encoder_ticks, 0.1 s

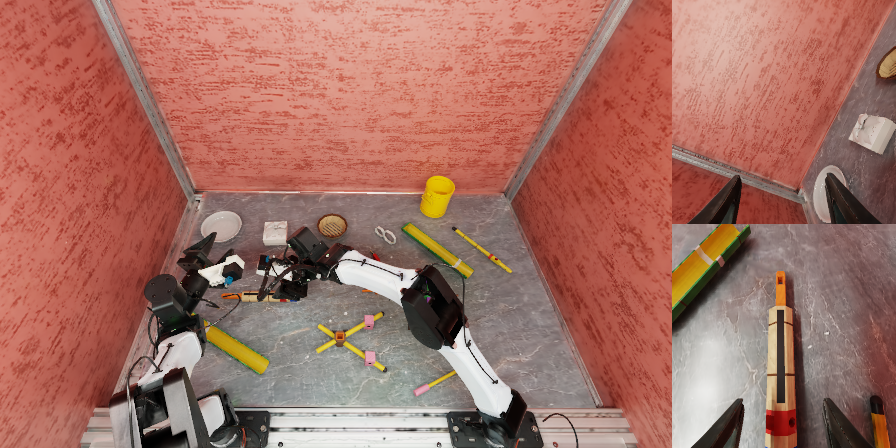R joints 50 139 115 -27 -26 -30, 328 212 68, 2 70 -71, 100 -1 2, 53. L joints 23 67 21 50 41 60, 347 330 235, 95 -32 3, -13 -45 -89, 60. Camera -116 61 883, 63 -1 -77, 0 -100 1
2620,3625,3353,1738,1755,1710,53,2309,2812,2284,2614,2519,2729,60

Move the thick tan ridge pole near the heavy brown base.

2617,3638,3354,1741,1740,1703,52,2309,2812,2284,2614,2519,2729,61
